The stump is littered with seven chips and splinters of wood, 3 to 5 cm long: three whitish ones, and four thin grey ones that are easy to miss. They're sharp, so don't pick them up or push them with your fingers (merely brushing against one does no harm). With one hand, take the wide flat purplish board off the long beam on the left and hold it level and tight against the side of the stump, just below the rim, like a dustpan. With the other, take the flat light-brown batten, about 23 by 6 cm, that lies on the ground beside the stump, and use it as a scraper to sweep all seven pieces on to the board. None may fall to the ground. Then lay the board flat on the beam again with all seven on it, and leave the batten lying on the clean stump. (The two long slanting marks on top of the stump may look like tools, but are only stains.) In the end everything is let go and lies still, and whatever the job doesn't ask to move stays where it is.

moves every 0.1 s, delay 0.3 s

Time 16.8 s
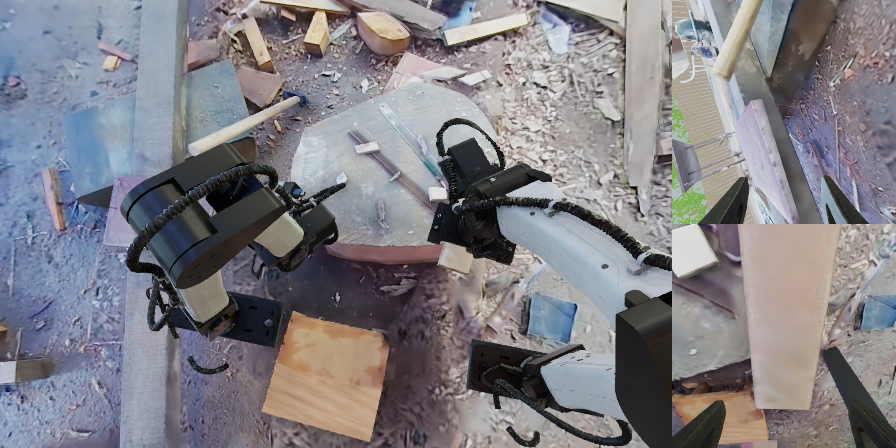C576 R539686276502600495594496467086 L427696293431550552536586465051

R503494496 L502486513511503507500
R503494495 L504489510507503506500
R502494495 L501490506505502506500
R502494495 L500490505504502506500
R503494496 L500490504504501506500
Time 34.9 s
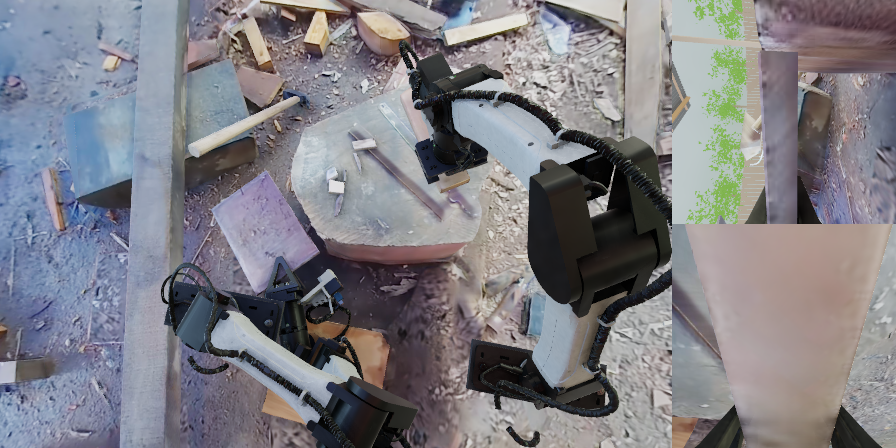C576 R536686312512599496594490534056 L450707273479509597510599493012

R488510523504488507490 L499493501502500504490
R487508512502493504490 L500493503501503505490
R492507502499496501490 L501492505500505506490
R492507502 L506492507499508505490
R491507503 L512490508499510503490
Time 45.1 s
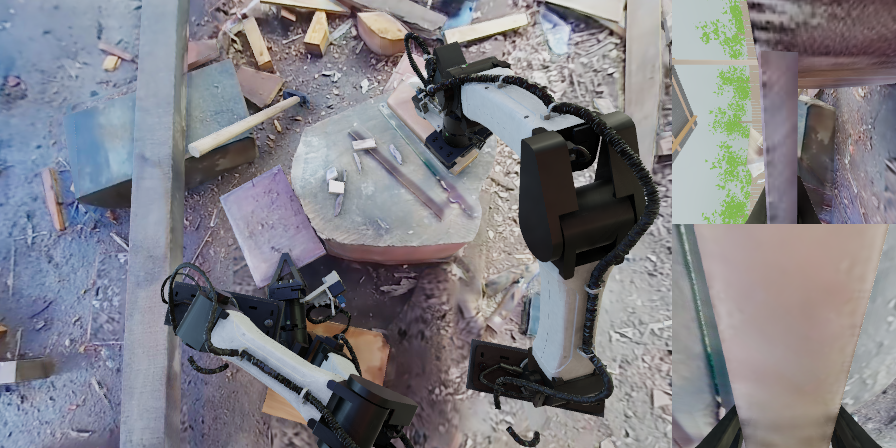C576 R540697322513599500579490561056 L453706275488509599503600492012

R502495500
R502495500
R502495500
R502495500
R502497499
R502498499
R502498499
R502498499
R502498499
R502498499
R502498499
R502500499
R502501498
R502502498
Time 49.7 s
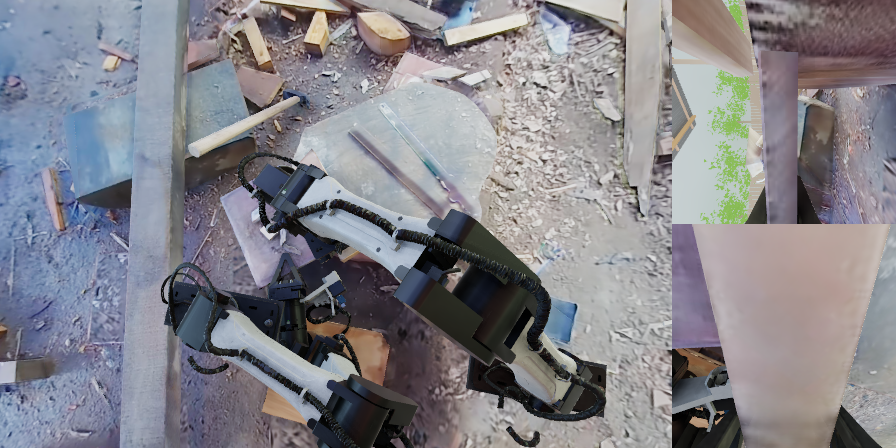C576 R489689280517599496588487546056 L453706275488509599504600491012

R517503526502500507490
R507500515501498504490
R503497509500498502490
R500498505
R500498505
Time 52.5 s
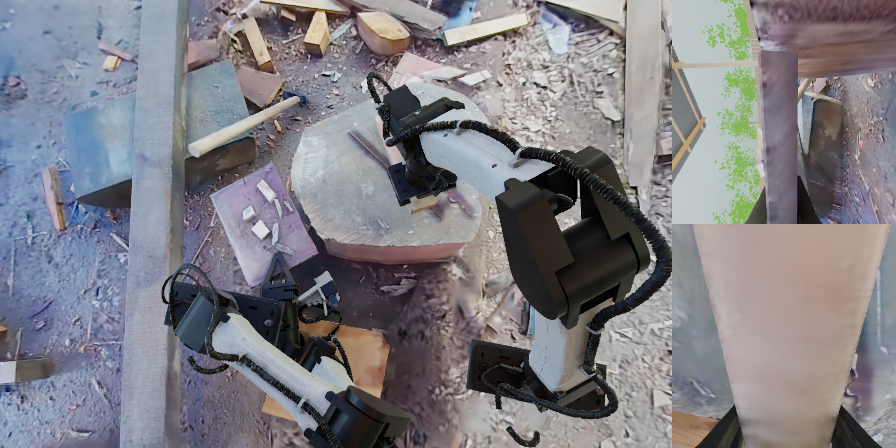C576 R521693302504600494595498530056 L449705275488506599499600494012

R503536485494498499490 L496503497498493495490
R506535479492499498490 L495503497498493496490
R505531480492499498527 L495503497498493496490
R504527484493499498527 L495503497498493496490
R504526484493499498524 L494503497498492496490
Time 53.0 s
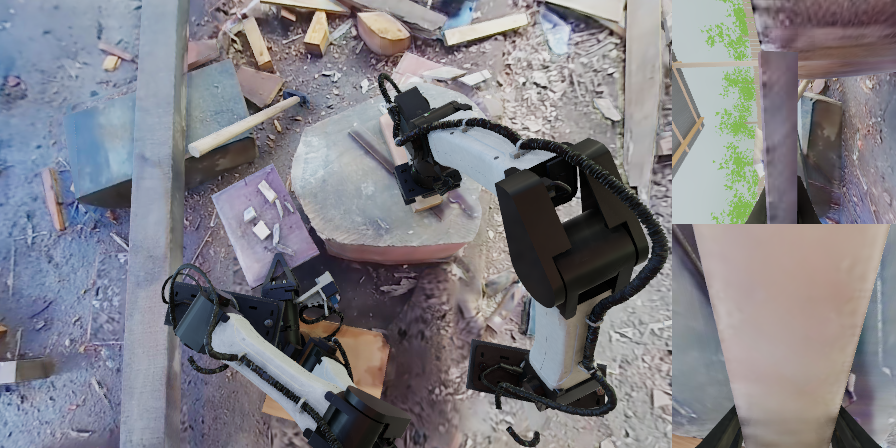C576 R523698302502600493595500530056 L450705275488506599499600494012

R504526484493500498500 L495503497498493496490
R504526484493500498500 L494502497498493496490
R504526484493500498500 L494502498498493497490
R502514489495500499500 L494501498498493497490
R500501494497500499500 L494502498498493497490
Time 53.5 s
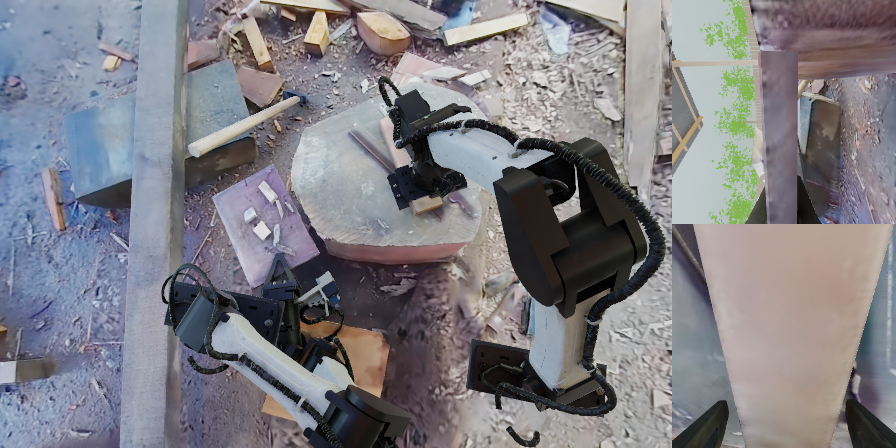C576 R523699302502600493595500531082 L450705274488507599500600493012

R500492494497500499500 L494501498498494497490
R500483493497500499500 L494501498498494497490
R508468492498499498500 L494501498498494497490
R516457490498499495500 L493502498498494497490
R534454476496499495500 L493501498499494498490
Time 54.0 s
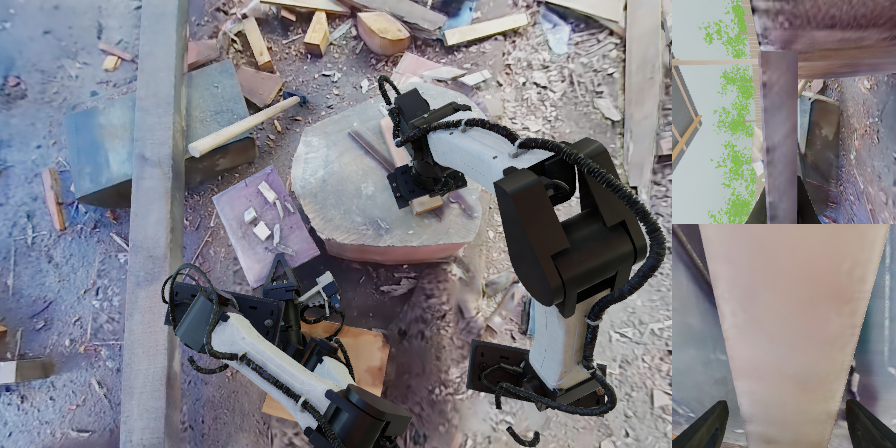C576 R523697302502600493595501531082 L450705274487507599501600493012

R551457462493500494500 L493502498499494498490
R559464456491500494500 L493501498499494498490
R557471454489499493500 L493501498499494498490
R542483463490497494500 L493502498499494498490
R531492468490496494500 L493501498499494498490
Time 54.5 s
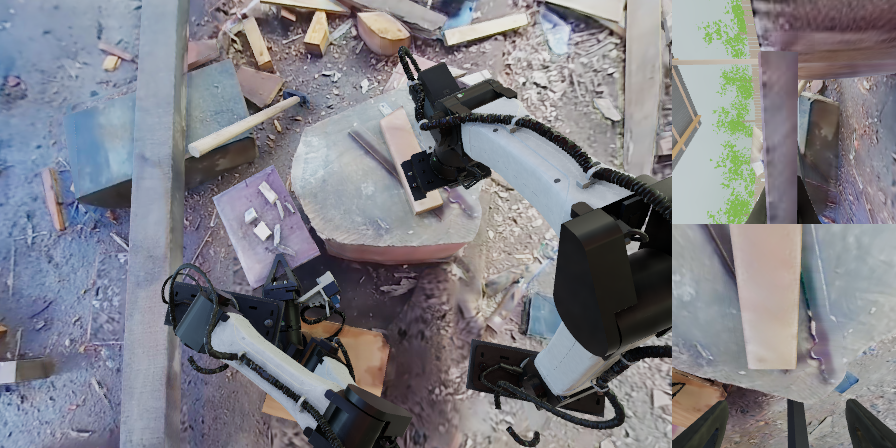C576 R530677300500600497596501529082 L450705274487507599501600493012

R517500482493496496500 L493501498499494498490
R508504495497498497500 L493501498499494498490
R504507498497498497500 L493501498499494498490
R503508498498499497500 L493501498499494498490
R503508498498499497500 L494501498499494498490
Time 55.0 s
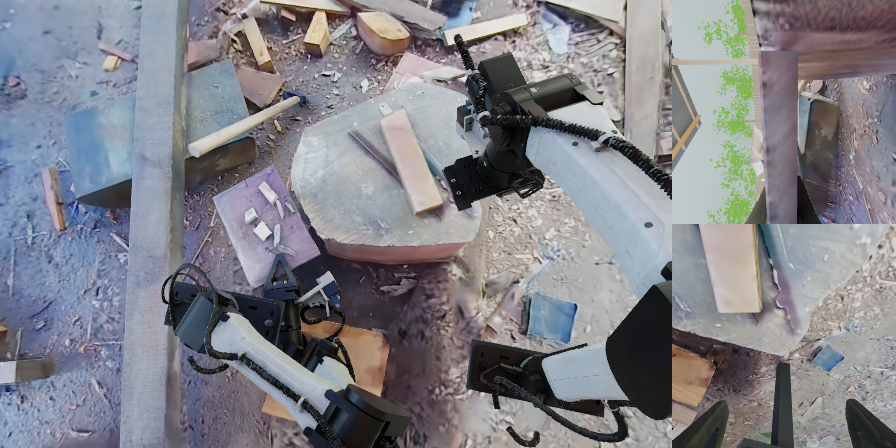C576 R542666293501600495595501530082 L450705274487507599501600493012

R503508498498499497500 L495501498499495498490
R503508498498499497500 L497501499499496499490
R503508498498499497500 L498501499
R503508498498499497500 L498501499
R503508498498499497500
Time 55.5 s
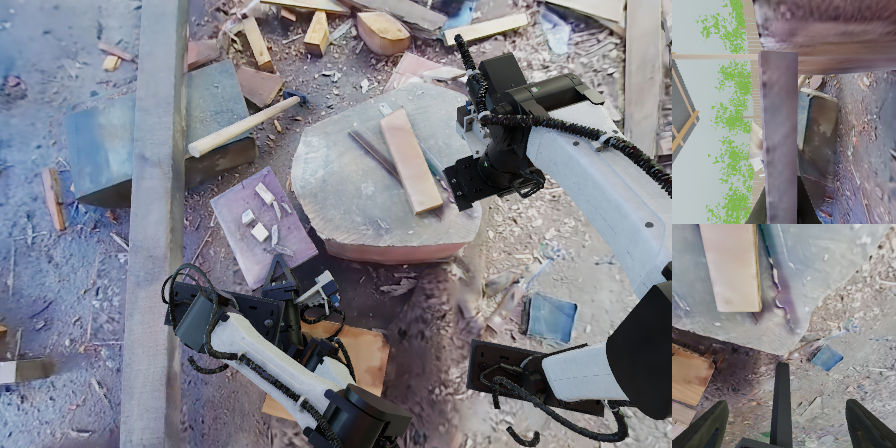C576 R542666293501600494595501530082 L449706274484508598503600493012

R503508498498500497500
R502507498498500498500
R501507498
R501507498
R501507498
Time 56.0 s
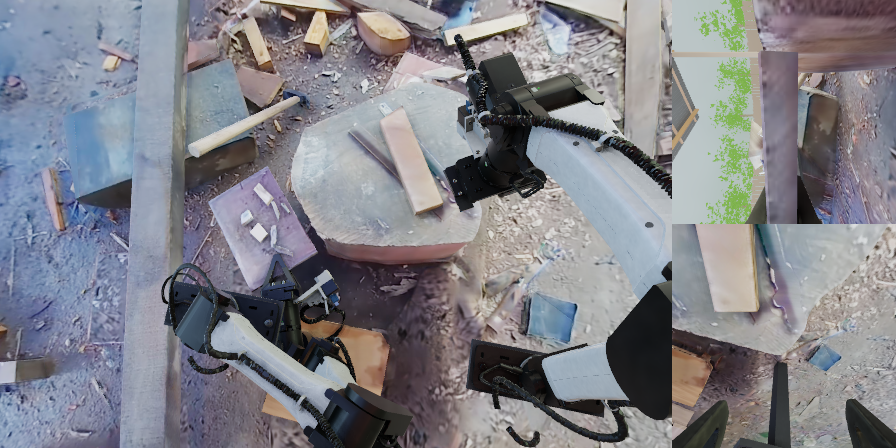C576 R543666293502600495595499531082 L449706274483508598503600493012

R501507498
R500508498
R500507498
R500507498
R501507498 L494497508502499497490
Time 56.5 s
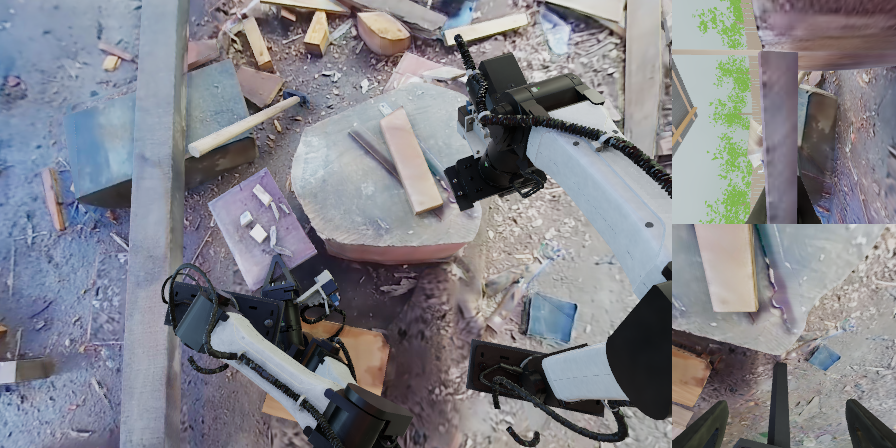C576 R543666293503600495595499531082 L449706274482508598503600492012

R501507498 L487495515505498494490
R500507497 L484493520506497491490
R500507498 L485491522507499489490
R500507498 L504489519506499489490
R501507498 L523490514504499488490
R501507498 L534488512502498493490
R500507497 L541486510500499498490
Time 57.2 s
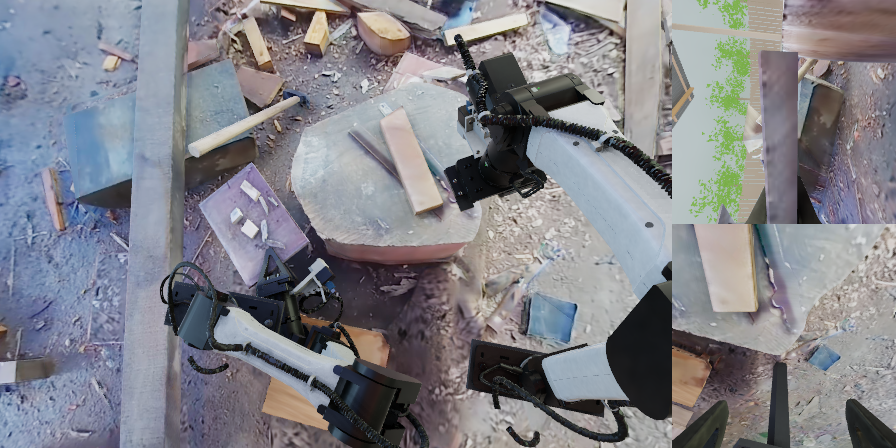C576 R543666293503600495595499531082 L445704278473506596513599497012

R500507498 L538480511500500503490
R500507498 L532475511500500507490
R501507498 L524467515500497509490
R500507498 L519462519499494509490
R500507497 L500454523498490511490
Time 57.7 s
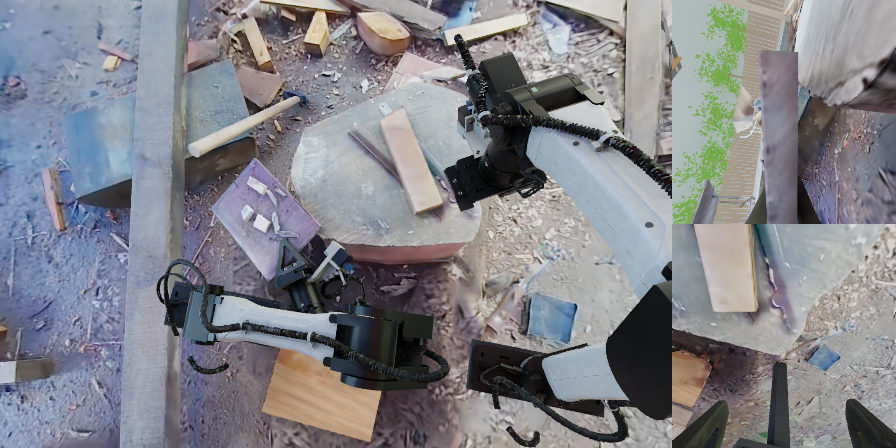C576 R543666293503600495595499531082 L454701281462509592524597500012

R500507498 L483449525497488514490
R501507498 L469452522496488514490
R501507498 L460457518495489514490
R500507497 L457474514496490508490
R500507497 L457488513497490502490
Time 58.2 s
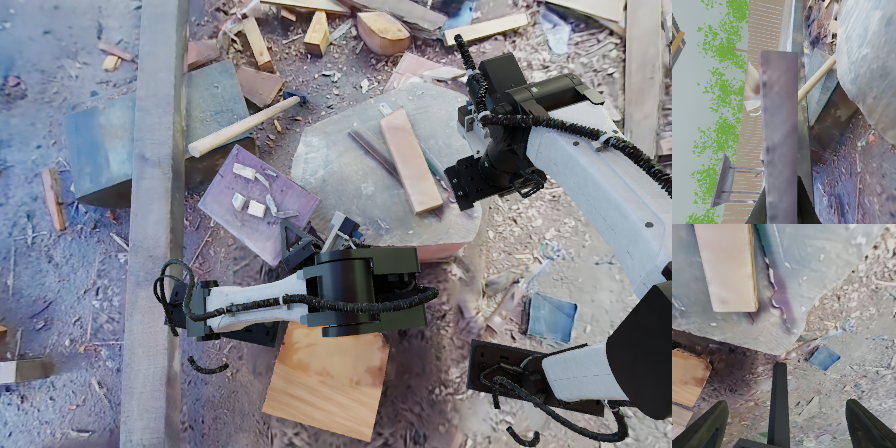C576 R543666293503600495595499531082 L454686289444508582518598503012

R500507498 L455500511497491499490
R501507497 L455509509498491496490
R501507498 L454520504498492497490
R500507497 L454528501498492499490
R500507497 L457533498500493498490
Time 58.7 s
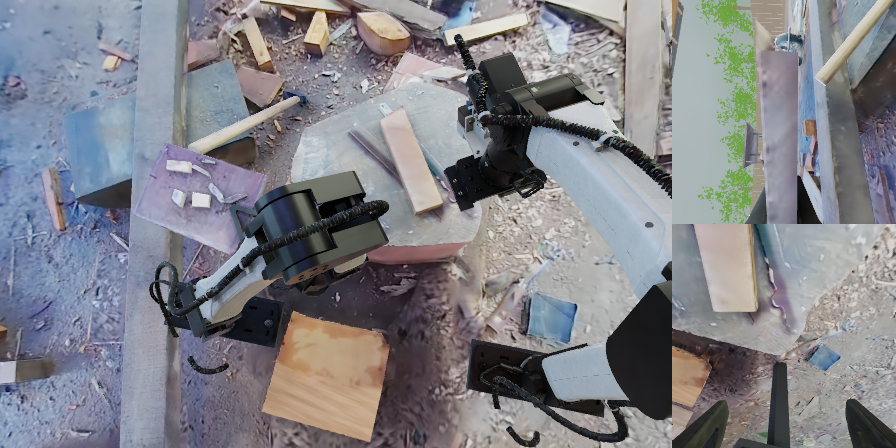C576 R543666293503600495595499531082 L433676292424506565507600498012

R500507498 L459536495503493499490
R501507498 L465542499507493497490
R501507498 L470547505512493496490
R500507498 L477546510514494496490
R500507497 L484543515515497498490
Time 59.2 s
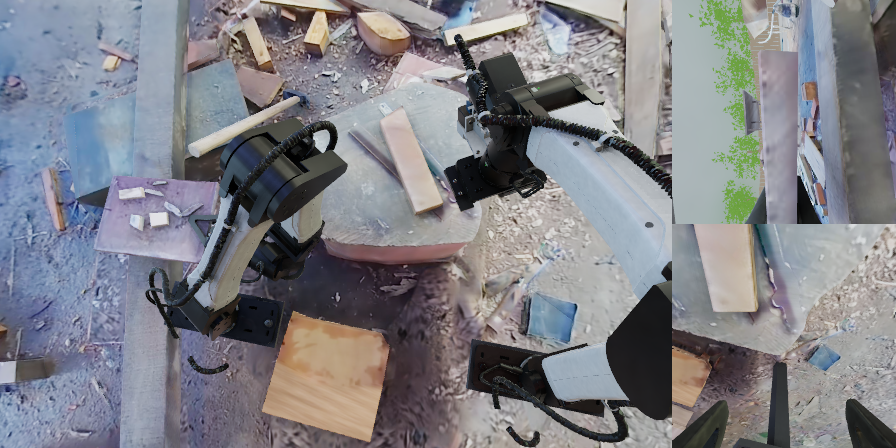C576 R543666293503600495595499531082 L409684287410507542504600492012

R500507497 L494537518513503499490
R500507498 L500532517511507500490
R501507498 L504525515510509500490
R501507498 L505521514509509500490
R500507497 L506523513515505495535
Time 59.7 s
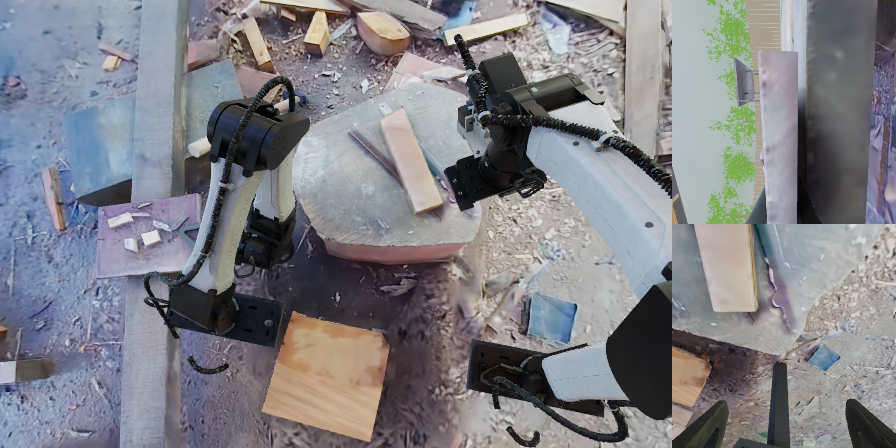C576 R543666293503600495595499531082 L400697286404507527506600497012

R500507497 L507527513520502491535
R500507497 L507526510519500490526
R501507498 L505524504515499491500
R501507498 L511514504512503491510
R501507498 L519506507511508490510
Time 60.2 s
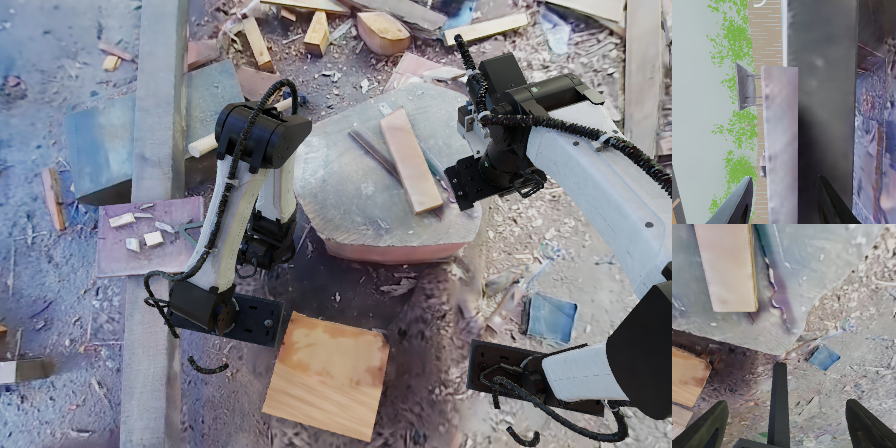C576 R543666293503600495595499531082 L401702287405506530505600498045

R500507497 L523505503507514493506
R500507497 L522505497504517495500
R500507498 L527513499506516494500
R501506498 L530517501507513492500
R501506498 L523500502505506489500
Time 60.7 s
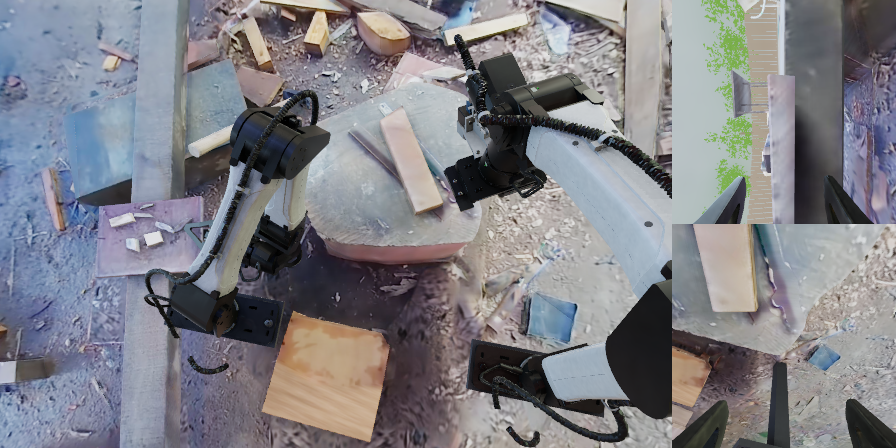C576 R543666293503600495595499531082 L405701288408509538509600498055

R501506498 L517484502503500486500
R500505498 L508472500501495485500
R500505498 L506471500499494486500
R500505498 L506479503499497491500
R500504498 L507484506499500494500
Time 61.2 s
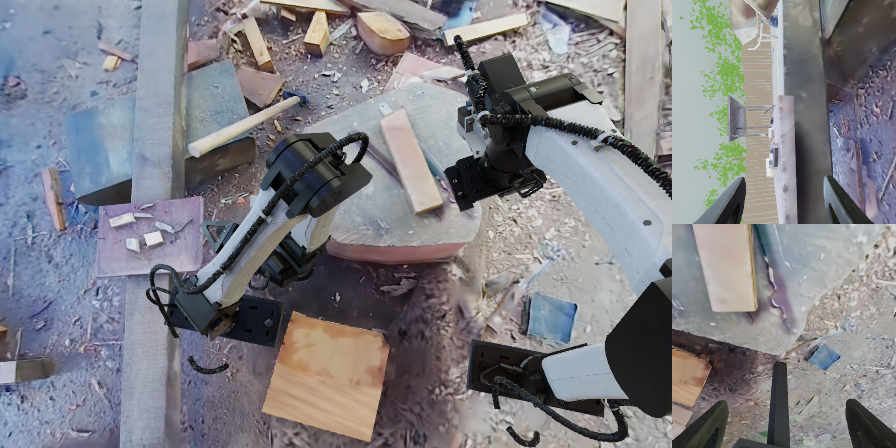C576 R543667293503600494595499531082 L415697288415515550515599496055

R500504499 L505493506500502497500
R500503499 L504500505501502497500
R500503499 L503505504503502497500
R500503499 L504507504504502496500
R500503499 L504507505505502496500
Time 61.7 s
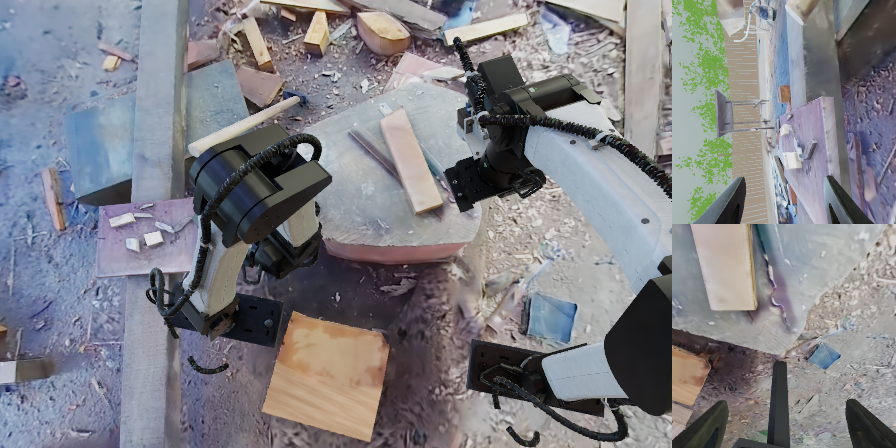C576 R543667293503600494595499531082 L416687289414523546522597493055

R501503499 L504507505505501495500
R500503500 L505507505506501495500
R500503500 L505508506506502495500
L505508506506501495500
L505508506506501494500
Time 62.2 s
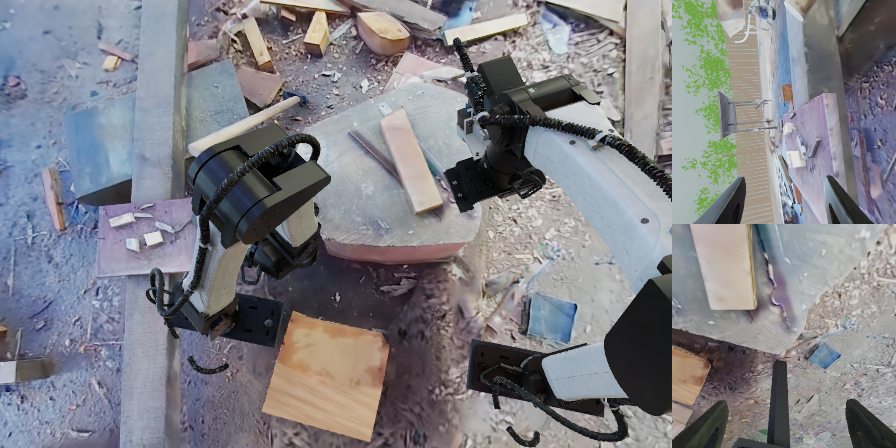C576 R543667293503600493595499531082 L416686289414522546521597491055

L505508506506501494500
L505508506507501494500
L505508506507502494500
L505508506507502494500
L506508506507502494500
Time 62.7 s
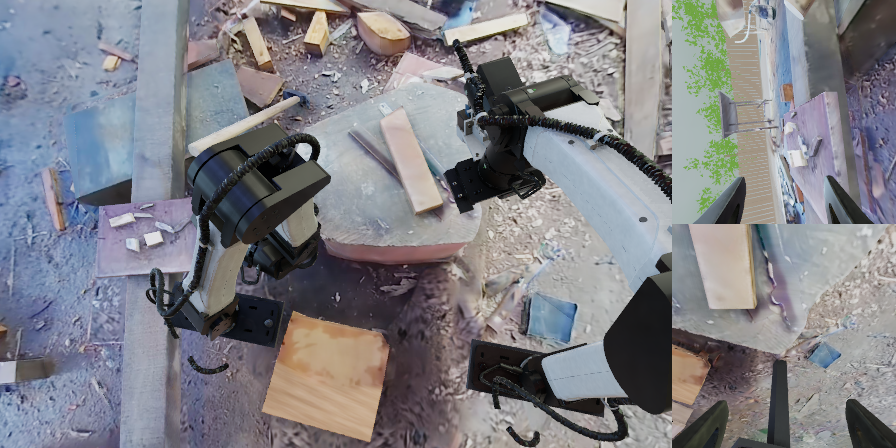C576 R543668292503600493595499531082 L416686289414522546520598490055

L506509507507502494500
L506509507507501494500
L506509507507502494500
L506509507507502494500
L506509507507501494500
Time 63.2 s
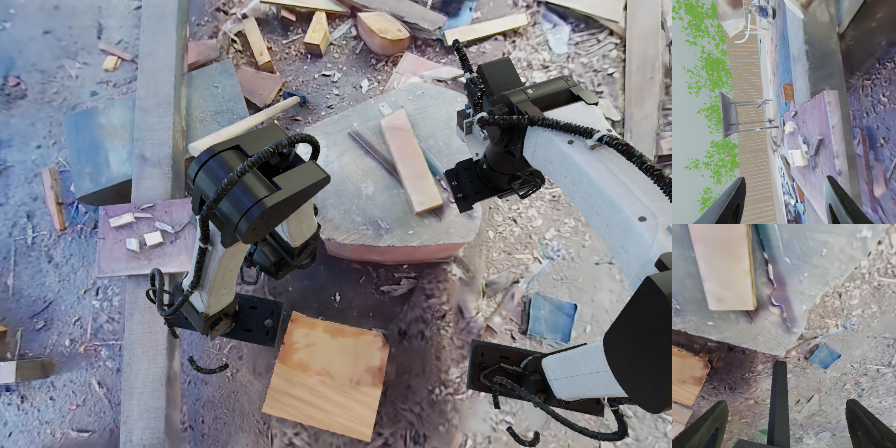C576 R543668293503600493595499531082 L416686288414522545520598490055

L506509507507501494500
L506509507507502494500
L506509507507502494500
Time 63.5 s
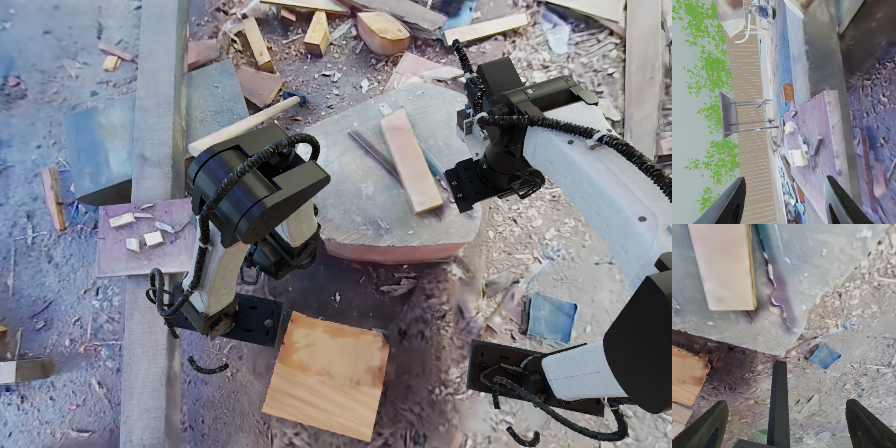C576 R543668293503600493595499531082 L416686288414522545520598490055

done
